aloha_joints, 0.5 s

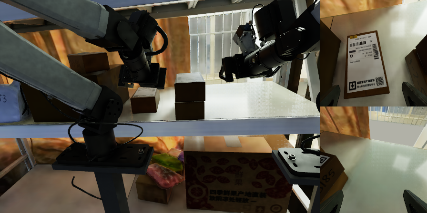R joints 27 59 15 19 4 2, 290 -94 111, 84 35 -42, 38 -92 -1, 92. L joints -26 45 21 -21 -24 -14, 247 186 94, 76 8 -64, 2 -99 -11, 91. Camera -312 21 236, 91 20 -35, 18 -98 -9
[-0.460, 0.782, 0.361, -0.367, -0.424, -0.248, 0.99, 0.474, 1.027, 0.261, 0.329, 0.075, 0.039, 1.00]

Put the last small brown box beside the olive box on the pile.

[-0.439, 0.791, 0.338, -0.333, -0.405, -0.199, 1.00, 0.474, 1.027, 0.261, 0.329, 0.075, 0.039, 1.00]
